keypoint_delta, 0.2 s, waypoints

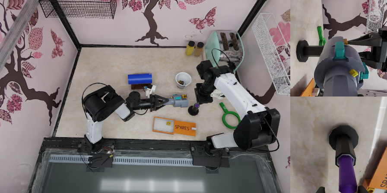R 273 735 357, -1 100 1, 1 1 -100, 34. L 98 757 357, 99 6 13, 6 -100 -2, 34. Camera 875, -2 89 46, 100 2 0

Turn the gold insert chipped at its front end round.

R468450472488501498520499494 L494496500500532481504464479
